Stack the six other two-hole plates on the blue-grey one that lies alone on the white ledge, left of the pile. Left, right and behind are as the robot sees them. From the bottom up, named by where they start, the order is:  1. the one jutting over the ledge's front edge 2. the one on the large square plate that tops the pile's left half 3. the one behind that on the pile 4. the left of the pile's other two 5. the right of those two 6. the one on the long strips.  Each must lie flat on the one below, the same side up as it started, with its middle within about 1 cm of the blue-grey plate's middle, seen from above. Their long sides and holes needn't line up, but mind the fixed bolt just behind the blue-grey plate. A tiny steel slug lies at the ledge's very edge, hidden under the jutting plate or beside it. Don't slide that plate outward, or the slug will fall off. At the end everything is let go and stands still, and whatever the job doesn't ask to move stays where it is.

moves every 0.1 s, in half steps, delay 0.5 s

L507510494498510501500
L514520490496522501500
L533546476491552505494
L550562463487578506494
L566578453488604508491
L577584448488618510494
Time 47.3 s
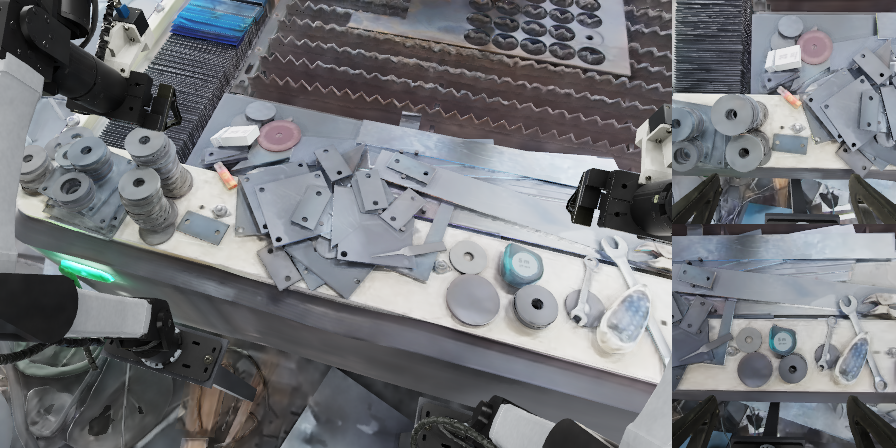C562 R589618319511589545596501474093 L430620357511589544597500476093

L580588445491628513491
L579586447494630514493
L575588450496630516491
L572594453498628517494
L568598454501628518491
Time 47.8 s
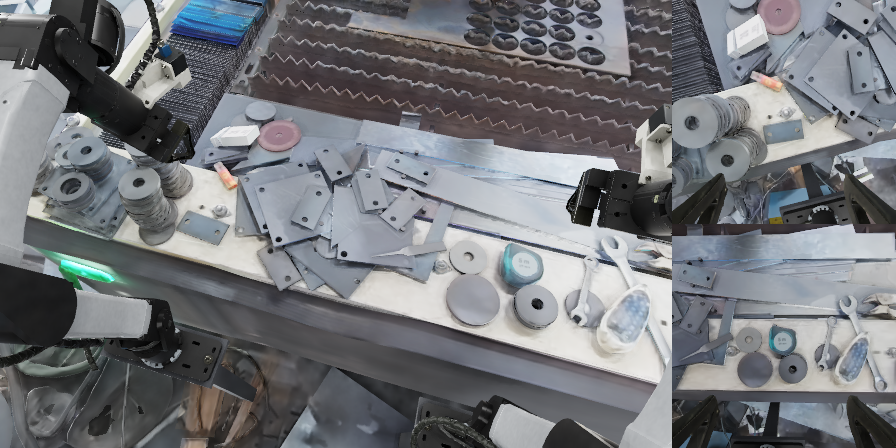C562 R589618319511589545596501474093 L436633351520594527582499443084

L564600455503626520494
L564600460510626520491
L562604460514624519494
L557606466517618518492
L554606471519612516494
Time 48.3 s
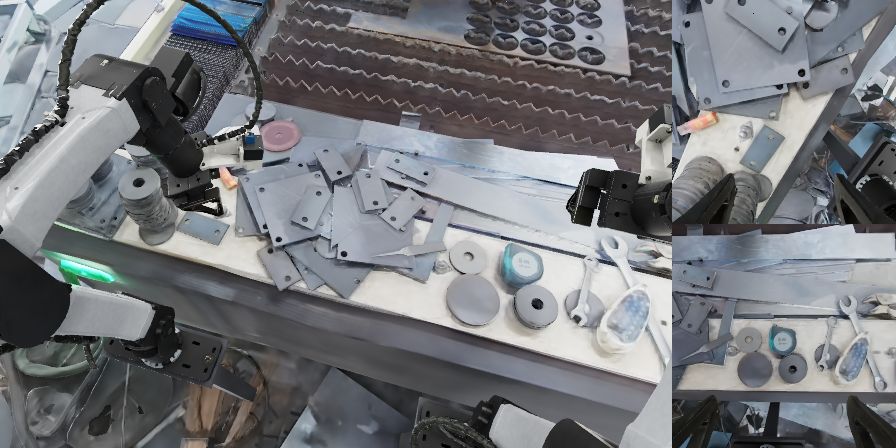C562 R589618319511589545596501474093 L451652339521598501515497401071

L540588487515582510495
L529568498512556505500
L515536508509530502500
L506518507506516500500
L500508500502510501500
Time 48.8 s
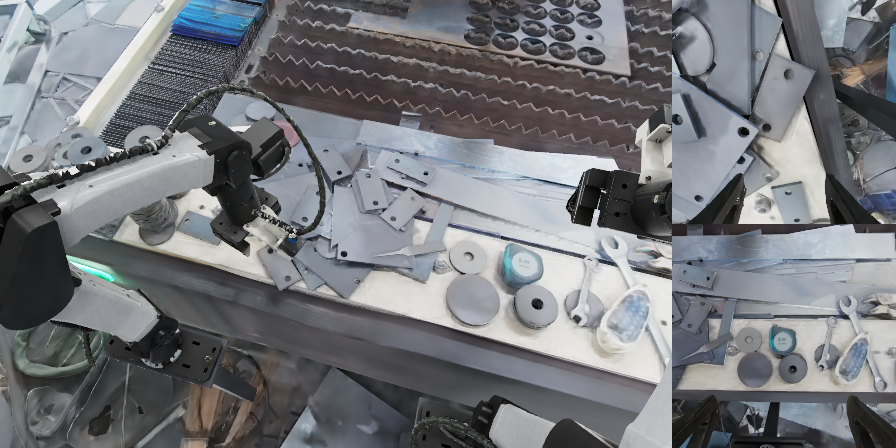C562 R589618319511589545596501474093 L463673329504600493439497421058

L495506495499506502500
L492506492497504503500
L491504490495504504500
L491504490495502504500
L494502493
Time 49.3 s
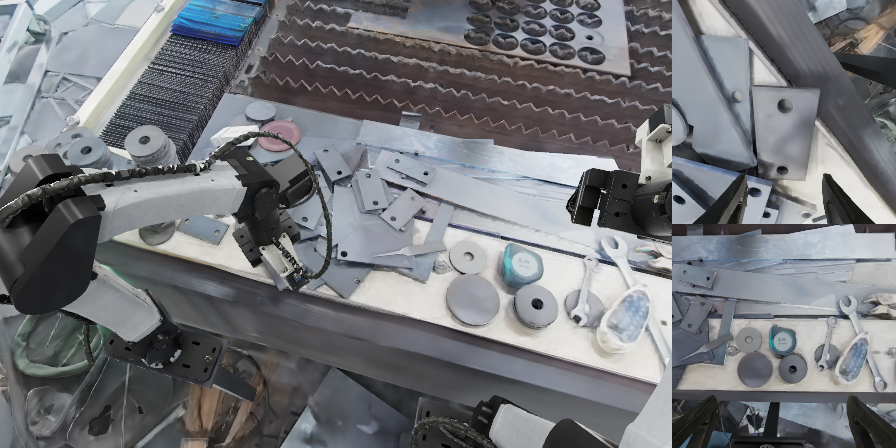C562 R589618319511589545596501474093 L468683329501600500419501442055

L494502493
L494502493
L496502493
L498502494
L499500496
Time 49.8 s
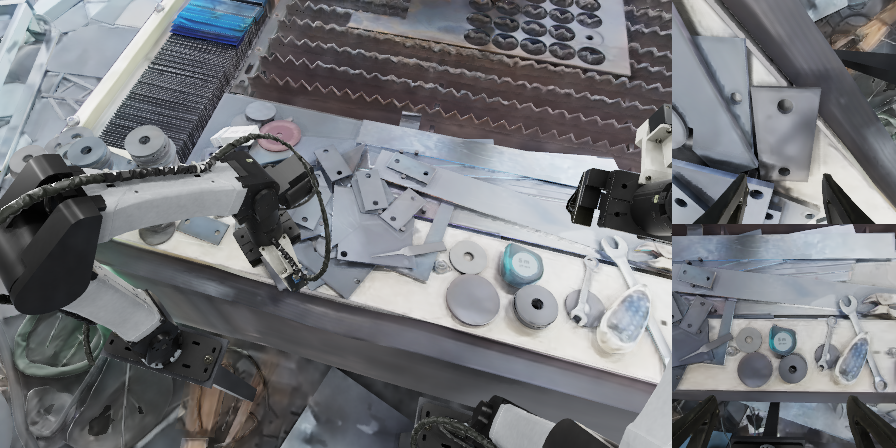C562 R589618319511589545596501474093 L468684329501600501417501444055

hold
hold
hold
hold
hold
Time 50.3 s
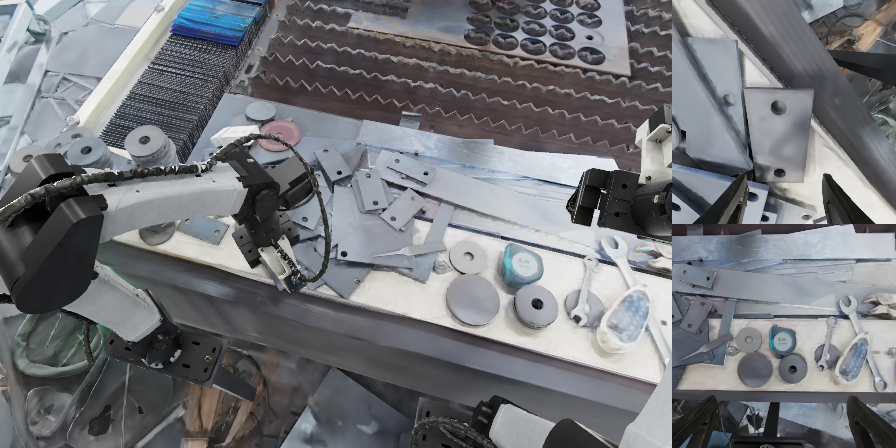C562 R589618319511589545596501474093 L467684328499600499417499444055

L506506498
L507512496498502501500
L511516495
L513520494
L517522495500500500500
L518524497499498498500
L516522500
L515516502
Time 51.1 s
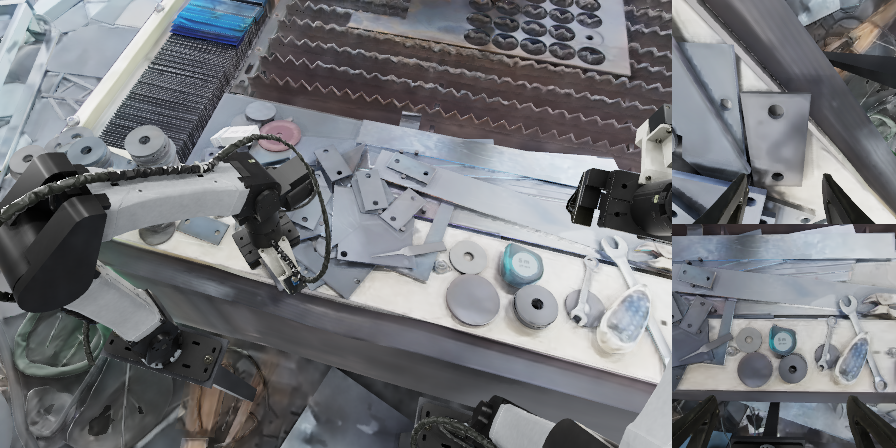C562 R589618319511589545596501474093 L467685327499600497417497444055

L513508503
L512504505
L509504504
L507504504
L507504504
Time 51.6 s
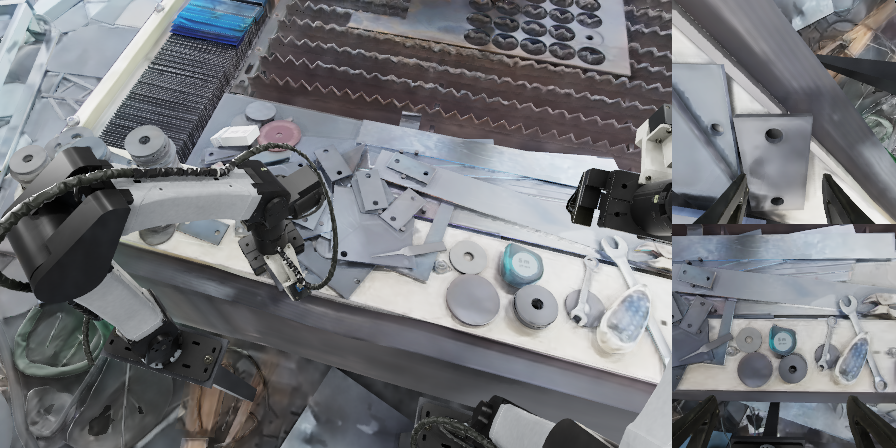C562 R589618319511589545596501474093 L469689326497600495416494445055

L505502503
L503502503
hold
hold
L504502501
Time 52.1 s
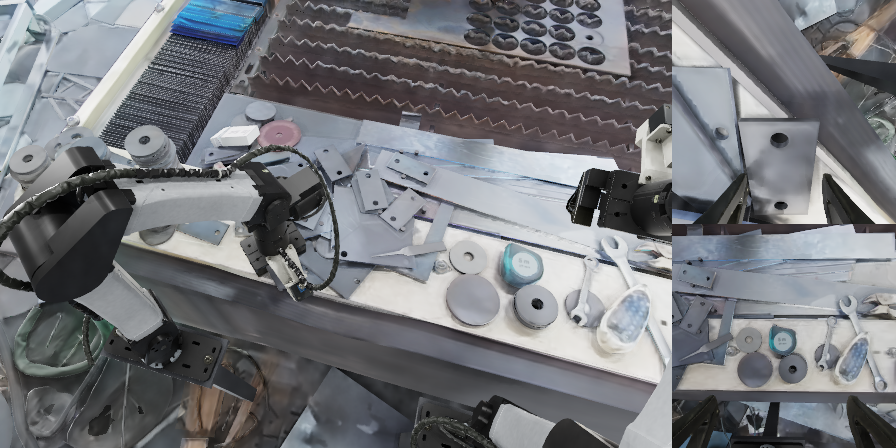C562 R589618319511589545596501474093 L470689326498600496417496445055

L506502500501500502500
L506506500
L505506503
L504506505
L504508505
L504510505
L501514504
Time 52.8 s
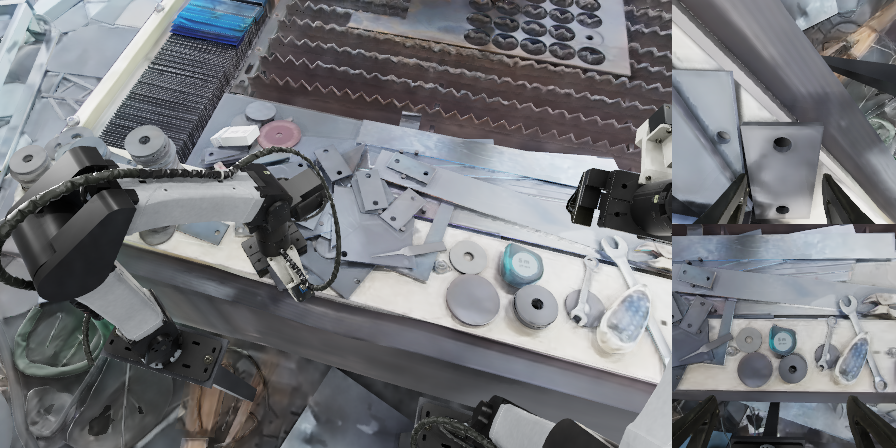C562 R589618319511589545596501474093 L470690325498600495417496445055

L499512504
L499512502
L499514502502502499494
L499514502502502499494
L496514501501502502479
L499510502501500502482
L502500506502500499483
L504494505503500497483
L504488507505500496483
L504482507507500494490
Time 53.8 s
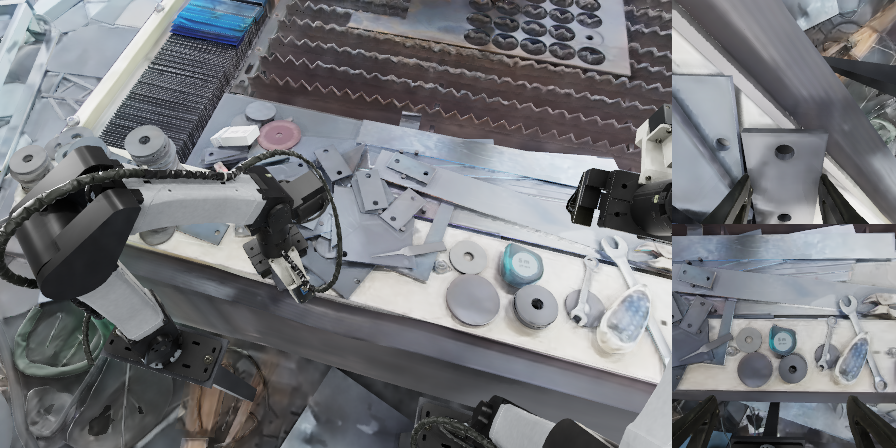C562 R589618319511589545596501474093 L471691325498600496417496445049

L502480506505500496490
L499480502
L501480504
L501480504
L501480504
L501480504
L501480504
L501482504
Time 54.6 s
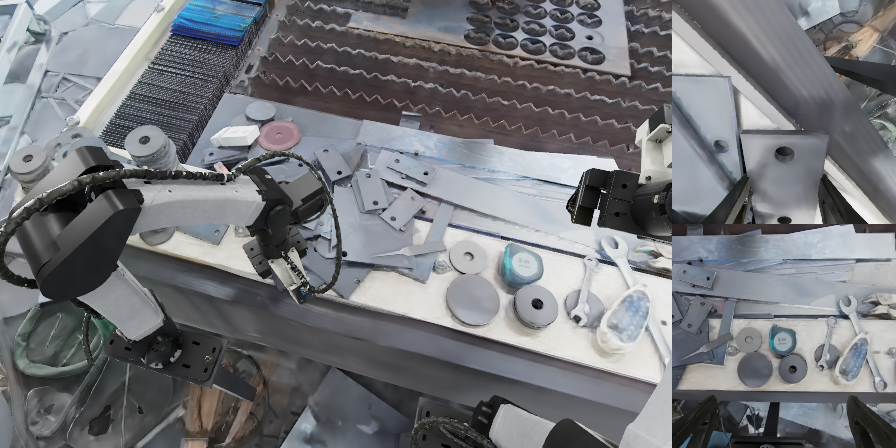C562 R589618319511589545596501474093 L471692325499600496417497445049

L501484504
L501488504
L501496504
hold
hold
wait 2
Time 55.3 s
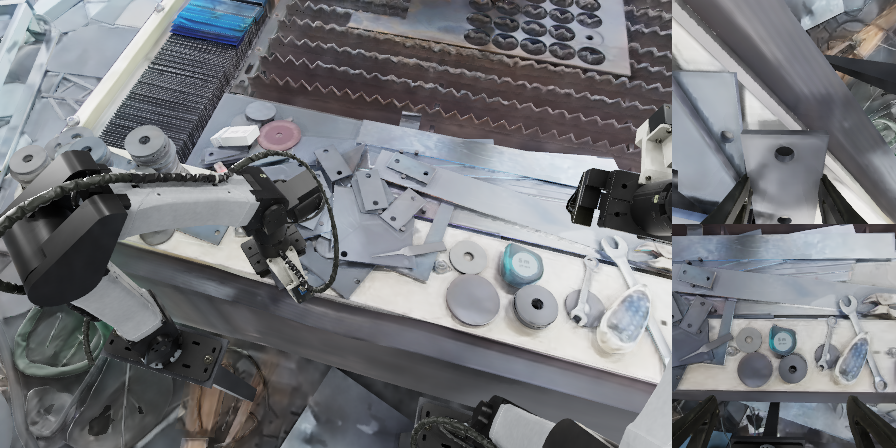C562 R589618319511589545596501474093 L471690326501600498417499444049

hold
hold
hold
hold
hold
hold
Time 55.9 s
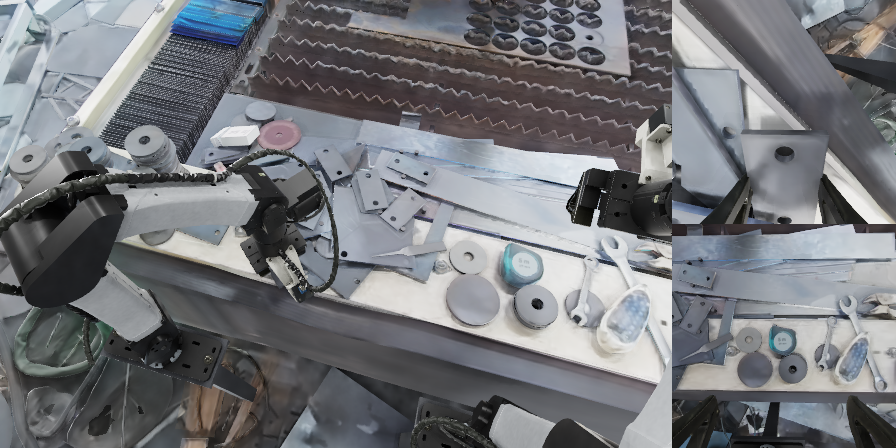C562 R589618319511589545596501474093 L471689326500600499417500444049

hold
hold
L489502491
L480502481
L450496483498488501490
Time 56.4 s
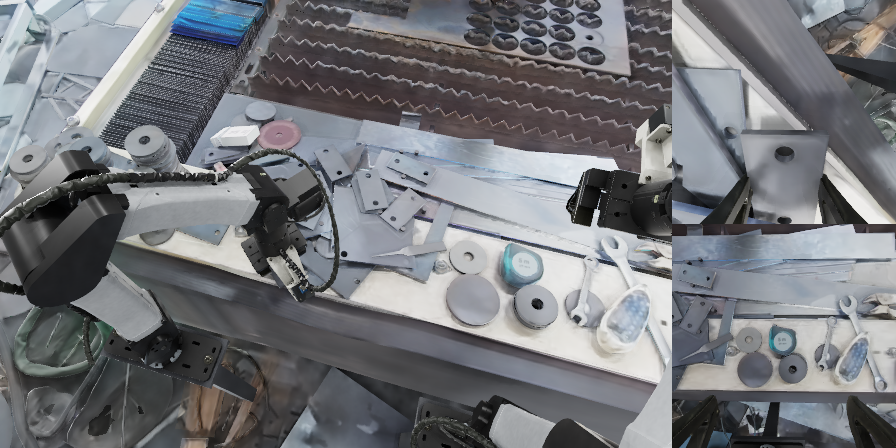C562 R589618319511589545596501474093 L471689326500600499417499444049

L422490486498476501490
L394476521498452501490
L378464554498432501490
L373460573499420502490
L373458574497418503490
L389458572499424502490
L398464568501428502490
L426488541497448503490
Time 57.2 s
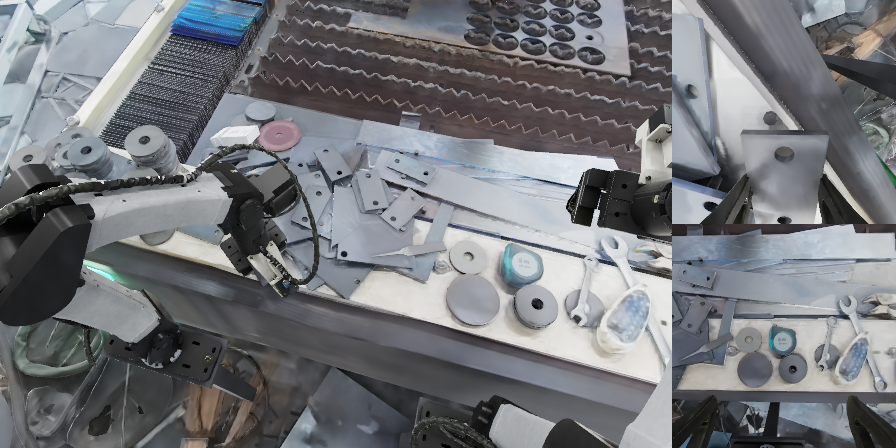C562 R589618319511589545596501474093 L460687328501600500427501432049

L450506520494464502490
L476508503496482501490
L491502498498490501490
L496498499
L496498499
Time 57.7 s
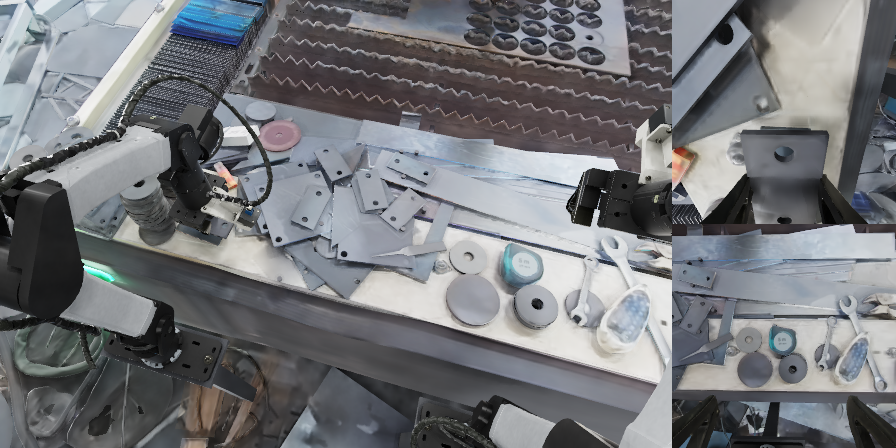C562 R589618319511589545596501474093 L436679345501600502473502404049

L496498499
L498498499
L498498499
L498498499
hold
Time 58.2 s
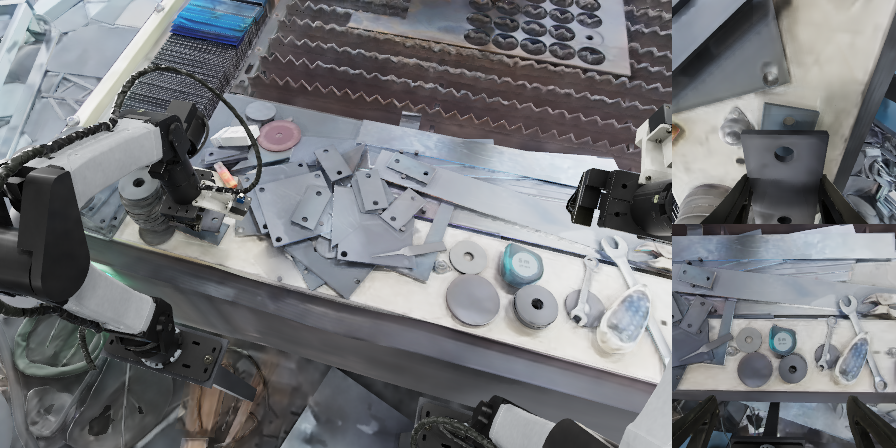C562 R589618319511589545596501474093 L432680346500600499483499401049

hold
hold
hold
L498518501
L497538503501500498490
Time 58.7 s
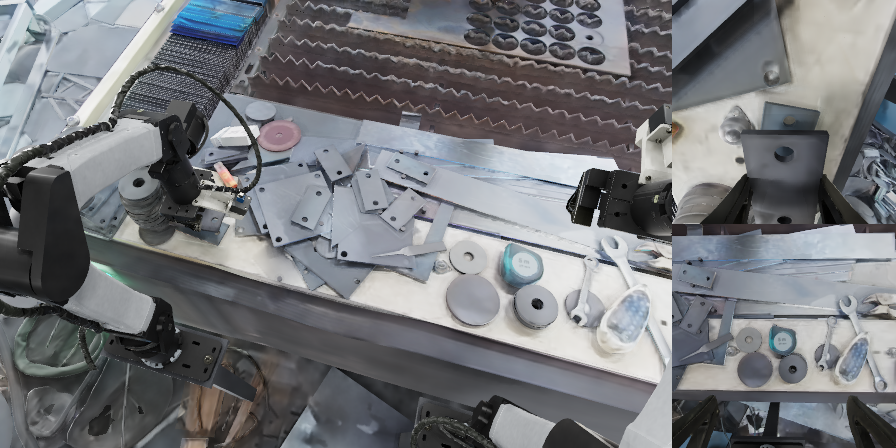C562 R589618319511589545596501474093 L432680346500600499484499401049

L497552503
L499558502
L504550507501502496490
L505542509
L504528507
L505520505
L506516500
L506516498497504497490
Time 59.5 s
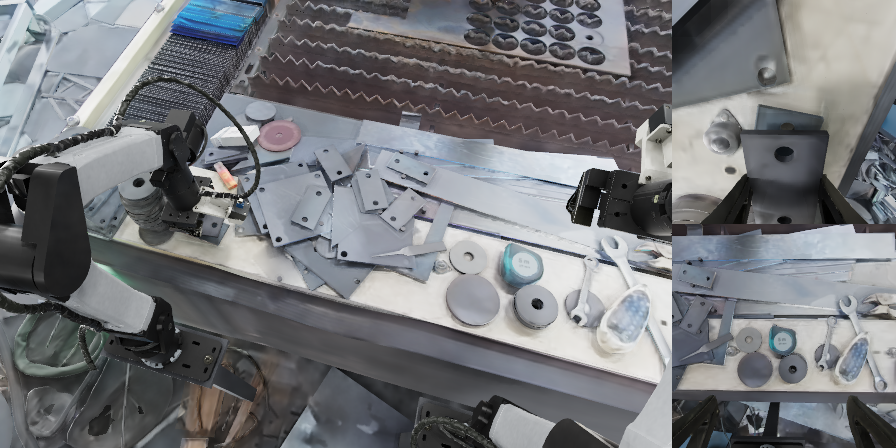C562 R589618319511589545596501474093 L431685345500600499486499401049

L507516496497504497490
L507516496497504497490
L505514495
L503508497
L504504499
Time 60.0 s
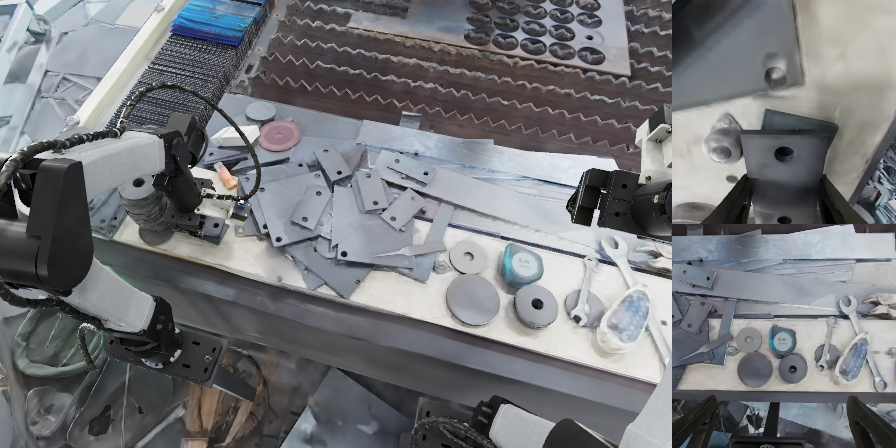C562 R589618319511589545596501474093 L430688347500600502487502401049

hold
hold
hold
hold
L499500498498500501514
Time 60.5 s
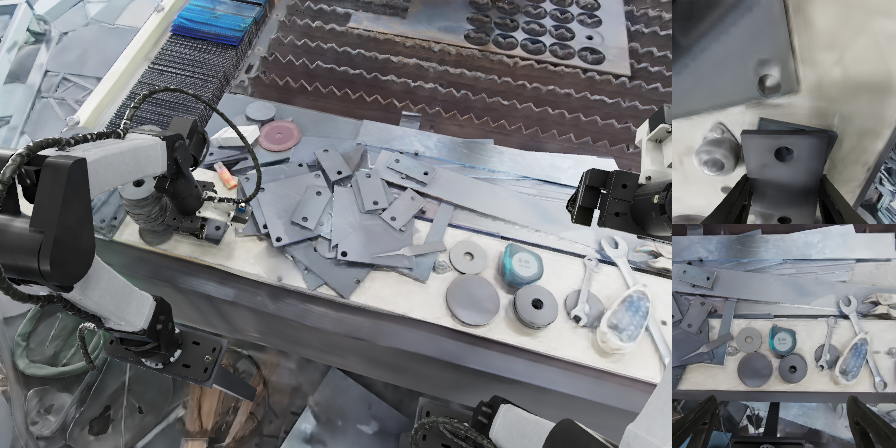C562 R589618319511589545596501474093 L431690346502600500485501401049

L500498500498500501512
L500484500500500500509
L500468500
L520432505500486500500
L539396512502474499500
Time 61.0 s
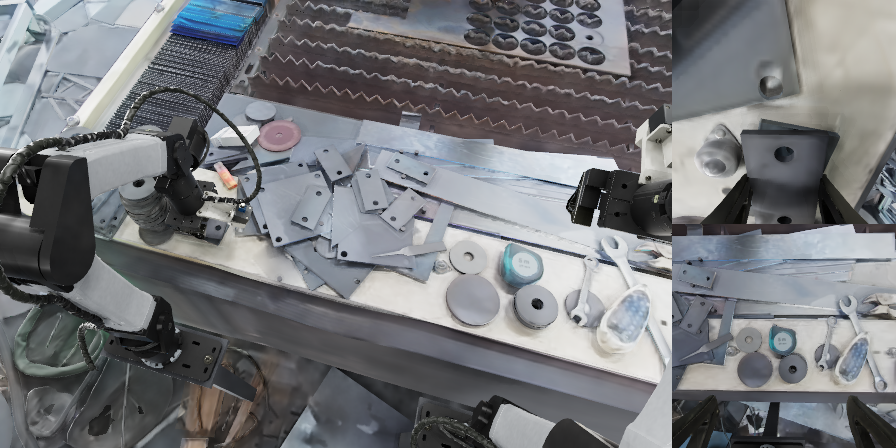C562 R589618319511589545596501474093 L431690347502600501485501401049

L583398521502440499500
L614420514498410501500
L633460507492386502504
L633488509488372503500
L631500516490362503505
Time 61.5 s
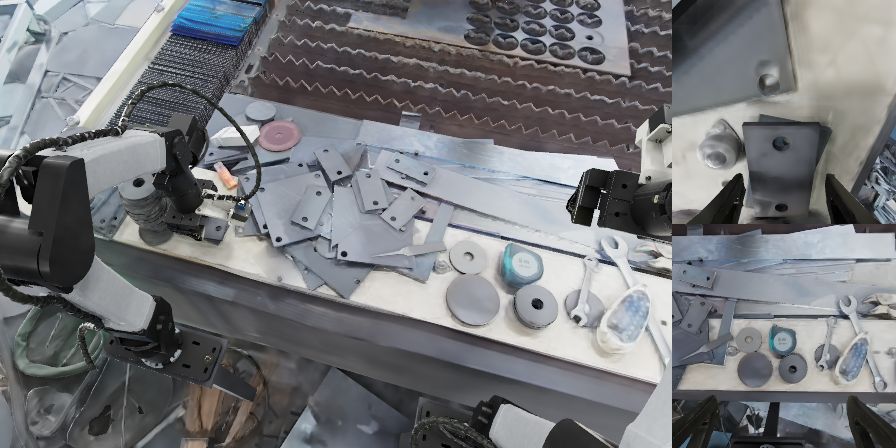C562 R589618319511589545596501474093 L432686347502600500487500401060

L631498524495358504500
L626500527499364502500
L618508528499372502500
L580518517499400504500
L547522512499426504500
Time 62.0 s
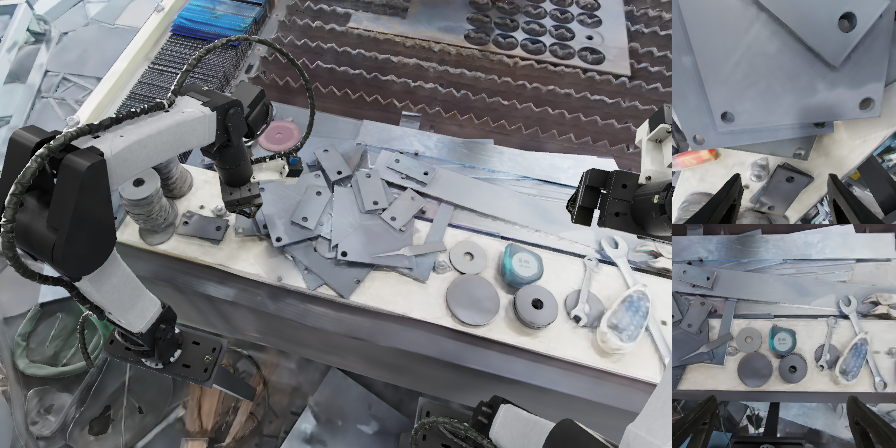C562 R589618319511589545596501474093 L459675352502600501533500406063

L516512506501454504500
L507500509502472501500
L505494511504484501500
L505494511504490501500
L503494512504494501500
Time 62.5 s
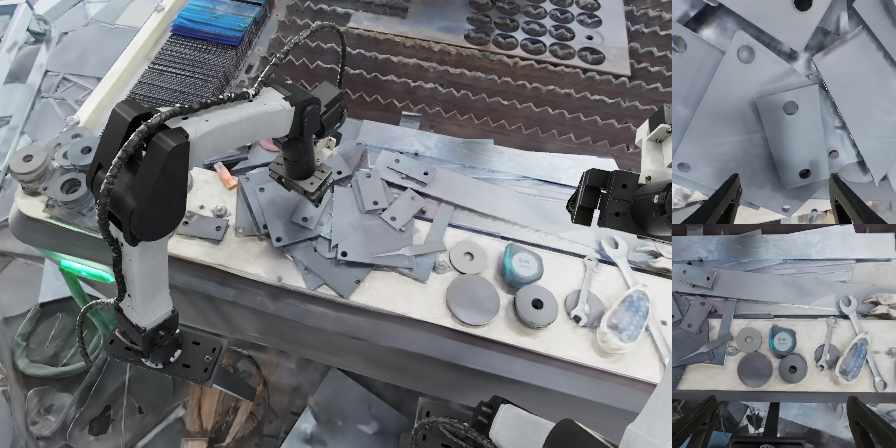C562 R589618319511589545596501474093 L485679356501600499585499448065

L503494512504494501500
L503494510
L500498506
L497502503
L494502502
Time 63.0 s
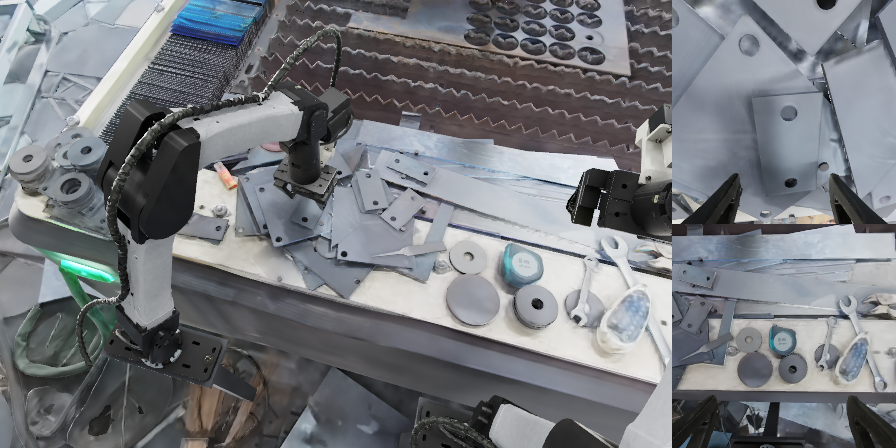C562 R589618319511589545596501474093 L486680355500600498592499460065

L494502500
L496500499
hold
hold
hold
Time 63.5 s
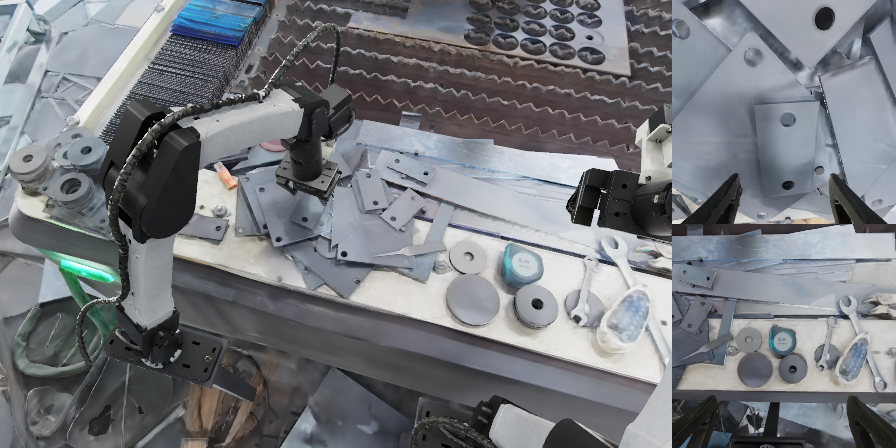C562 R589618319511589545596501474093 L487679357501600500593499463065

hold
L501506498499502504500
L503512497499500511500
L505518496500500515500
L508520498498498517500
L505524495498498515500
L501528498500498515500
L495526497499498513500
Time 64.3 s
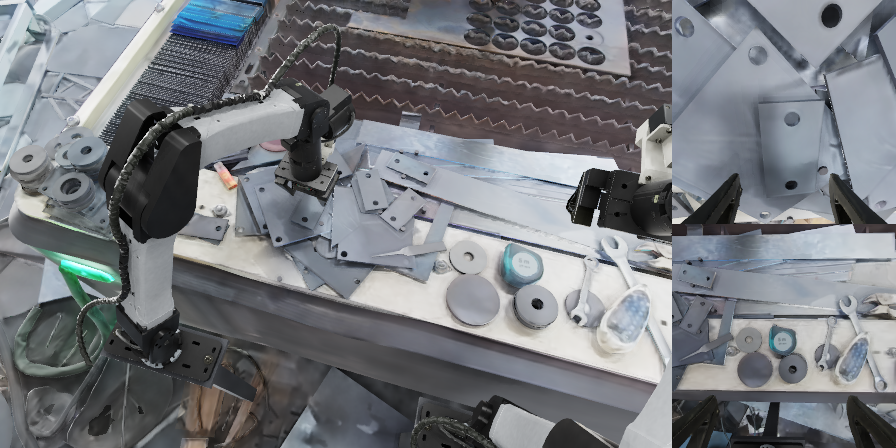C562 R589618319511589545596501474093 L486680357500600500593500463065

L498522499500498508500
L498512501
L501504502
hold
hold
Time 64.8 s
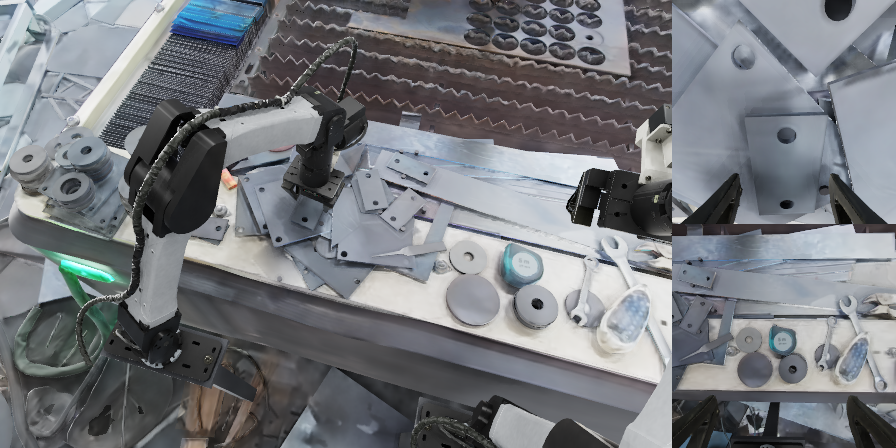C562 R589618319511589545596501474093 L487685356490599498592509462065

L501502502502498501466
L501504502502498501466
L501502502502500501481
L502502499500500500482
L502486499500500500482
L502470499
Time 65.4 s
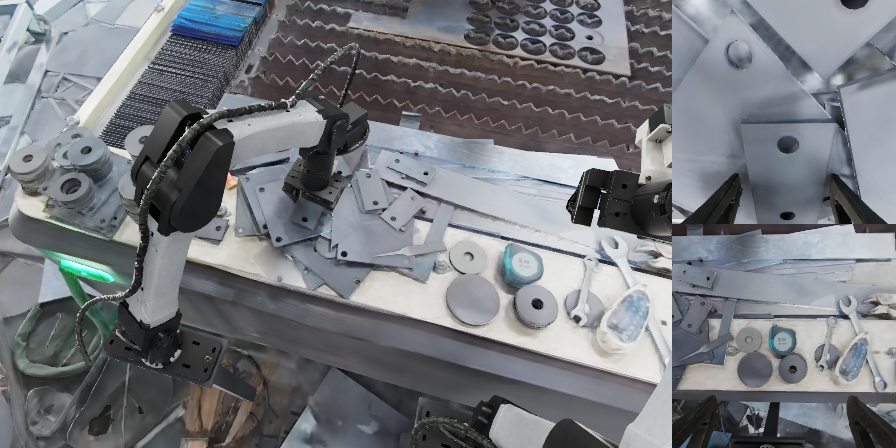C562 R589618319511589545596501474093 L487687356487599498592511463057

L469446494499522498490
L437424488501546496490
L388430477500578492490
L354438476501602487490
L339462482500618484490
L347484486500632484490
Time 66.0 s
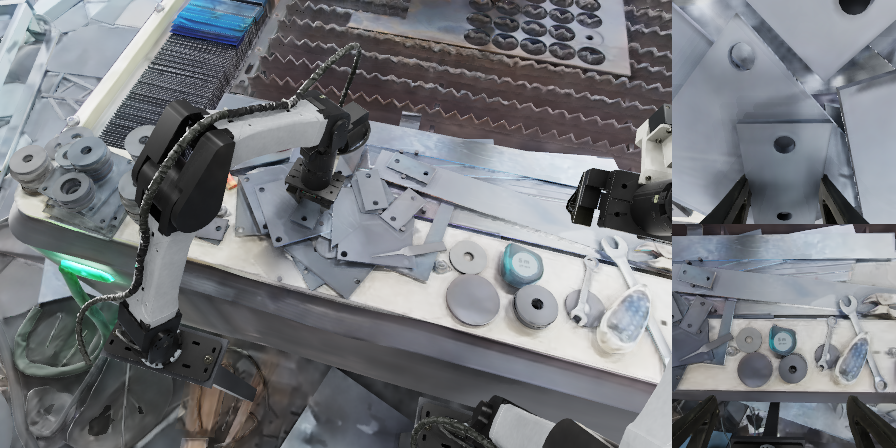C562 R589618319511589545596501474093 L487686357487599498592512463050

L360496489499638482490
L368498487497642480490
L383506489499634480490
L395514488499626482490
L433530490500598484490
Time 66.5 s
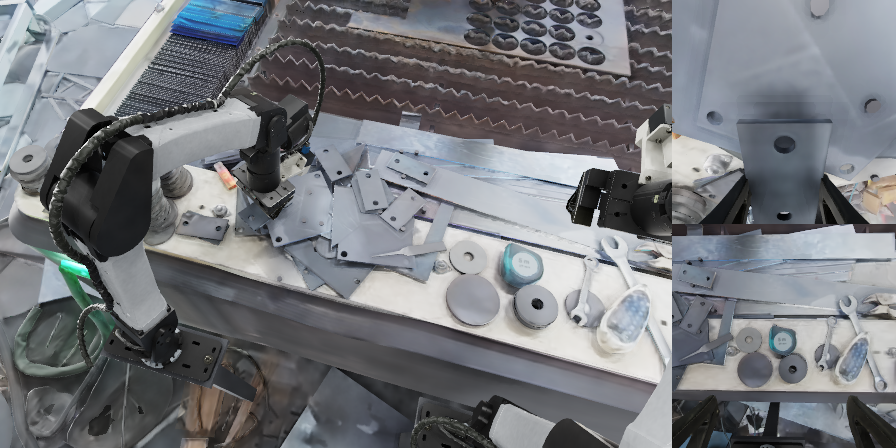C562 R589618319511589545596501474093 L461679350489599499567506426050

L470540498503570487490
L500538506506544486490
L509536510507526488490
L510522508505514488490
L510510508506508490490
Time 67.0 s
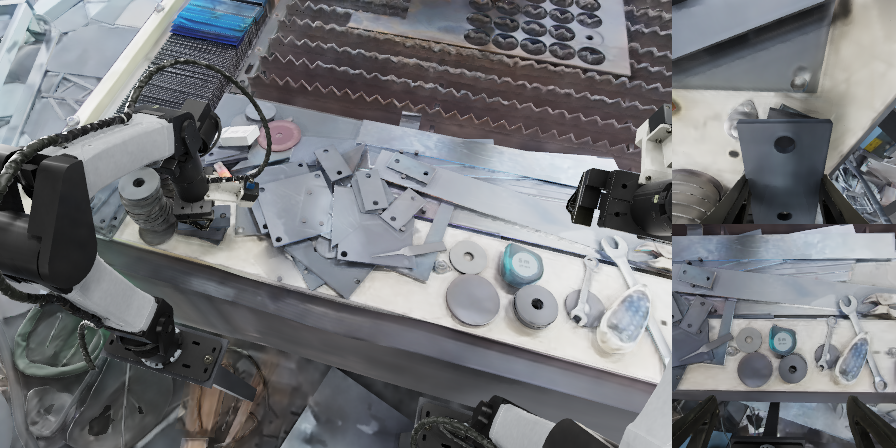C562 R589618319511589545596501474093 L431682346494600496508497400050

L509502504506506490490
L508500500503504489490
L509500495501504489490
L509500495499502490490
L507498494500502492490
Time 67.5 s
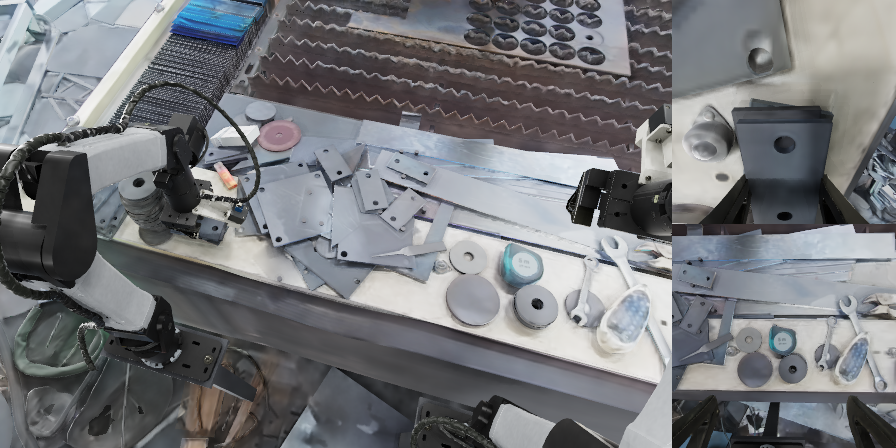C562 R589618319511589545596501474093 L428689346495600497485497401050

L505498495
L503496497
L502496499
L502496499
L500496500
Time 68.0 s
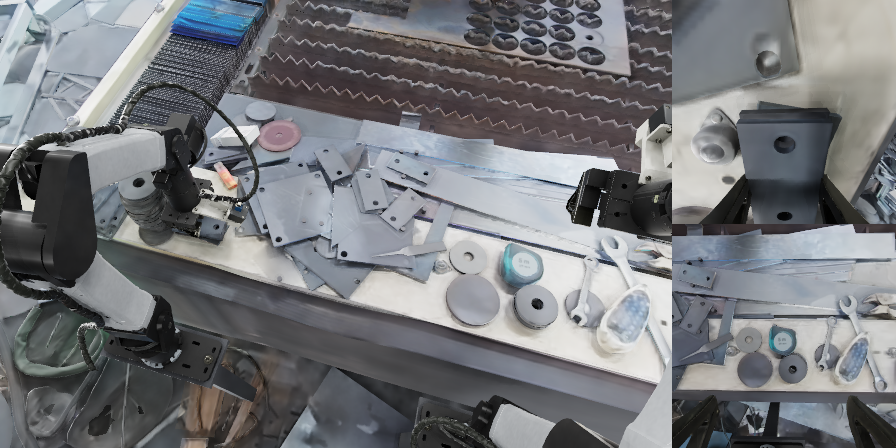C562 R589618319511589545596501474093 L428689347498600499483498401050

L500496500
hold
hold
hold
hold
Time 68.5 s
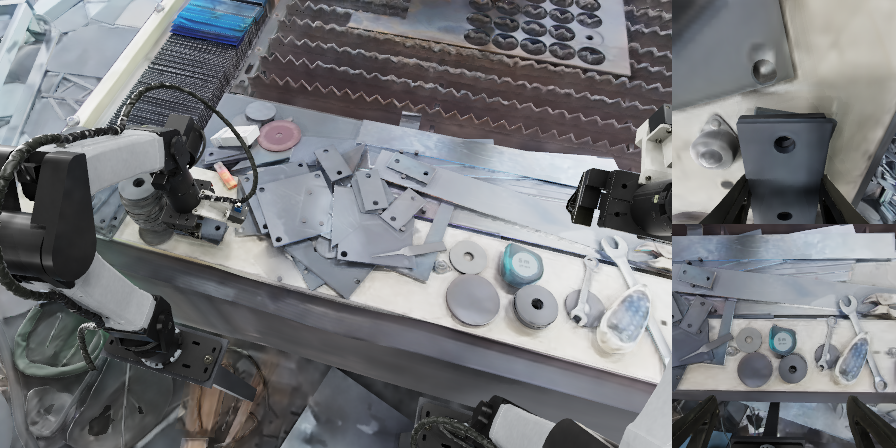C562 R589618319511589545596501474093 L429690347500600499482499402050

hold
hold
hold
L499498502501500502514
L499498502502500501514
L499480502502500501511
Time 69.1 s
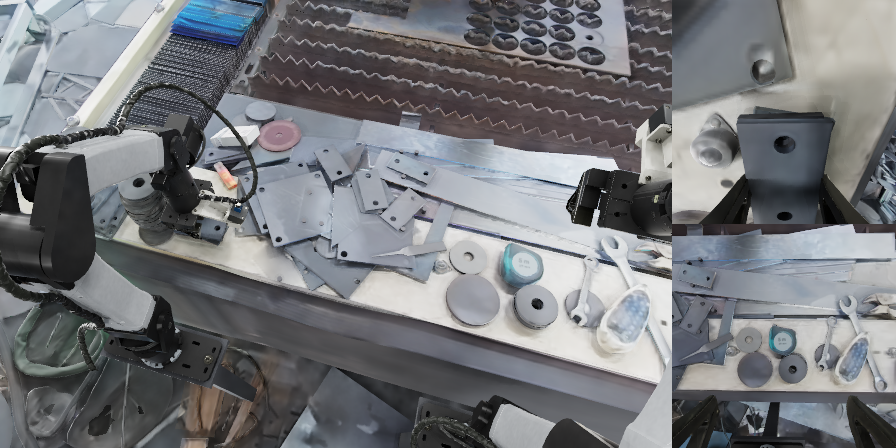C562 R589618319511589545596501474093 L429689347500600499482499402050

L501464502
L523432516498476501500
L548406530498454501500
L582422548496420501500
L602458547492392500500
L608500545483372498500
